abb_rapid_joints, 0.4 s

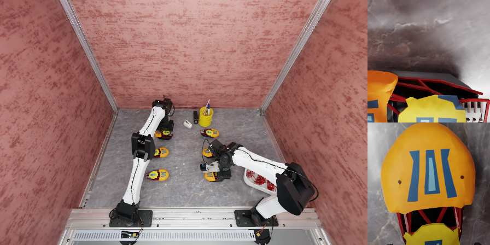R joints 37 89 59 -60 -1 -52, 202 -149 64, 0 -1 -100, 100 -2 0, 58. L joints -15 150 151 -88 0 -9, 481 167 66, 3 -1 -100, -12 -99 1, 63. Camera -113 59 888, 63 -1 -77, 0 -100 1
T_ROB_R: MoveAbsJ [37.5,88.6,58.6,-60.3,-0.5,-51.7], vmax, fine, tool0;
T_ROB_R: g_MoveTo 58.2;
T_ROB_L: MoveAbsJ [-15.0,149.7,150.7,-88.4,-0.3,-9.0], vmax, fine, tool0;
T_ROB_L: g_MoveTo 62.7;

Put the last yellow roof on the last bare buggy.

T_ROB_L: MoveAbsJ [-15.0,150.3,152.0,-88.8,-0.3,-9.0], vmax, fine, tool0;
T_ROB_L: g_MoveTo 63.9;
